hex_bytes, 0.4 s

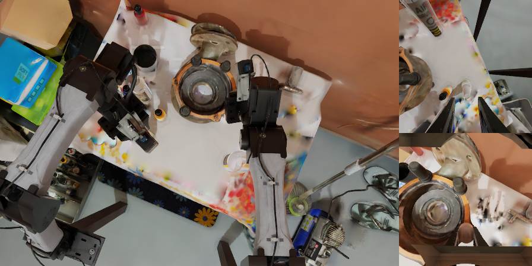R 101 857 184, -18 81 56, 98 10 18, 24. L -139 812 84, 34 87 -36, -71 -1 -70, 37. Camera 972, 1 100 10, 100 -1 0

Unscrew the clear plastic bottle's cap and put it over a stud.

7FB7F58088107F97F2C518008008008008008009C7
